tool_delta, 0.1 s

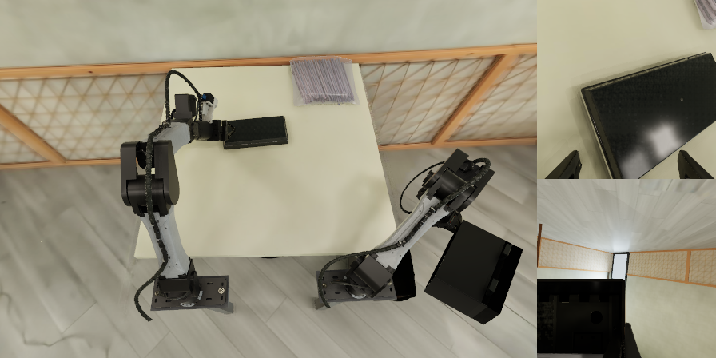R 614 942 285, 63 46 -63, 67 10 74, 2. L -173 793 607, 46 71 53, 89 -36 -28, 78. Camera 859, -2 89 46, 100 2 0

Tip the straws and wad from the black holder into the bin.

R489517507497546509498 L500500500
